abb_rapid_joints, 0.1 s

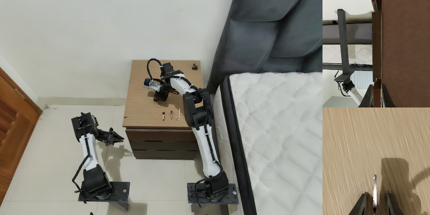R joints 20 144 120 -48 -24 -50, 498 23 495, 13 48 -87, 96 -28 -1, 31. L joints 25 194 135 -89 54 -27, 336 238 271, -10 -95 -30, 99 -10 0, 12. Camera -157 -20 1374, 56 1 -83, 2 -100 0
T_ROB_R: MoveAbsJ [20.2,144.5,120.4,-47.6,-23.8,-49.7], vmax, fine, tool0;
T_ROB_R: g_MoveTo 31.0;
T_ROB_L: MoveAbsJ [25.4,193.6,134.5,-89.2,54.5,-26.5], vmax, fine, tool0;
T_ROB_L: g_MoveTo 12.3;

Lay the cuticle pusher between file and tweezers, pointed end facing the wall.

T_ROB_R: MoveAbsJ [20.1,144.7,120.2,-47.7,-23.3,-49.5], vmax, fine, tool0;
T_ROB_R: g_MoveTo 0.0;
T_ROB_L: MoveAbsJ [25.3,193.9,134.4,-95.1,54.5,-26.7], vmax, fine, tool0;
T_ROB_L: g_MoveTo 12.1;
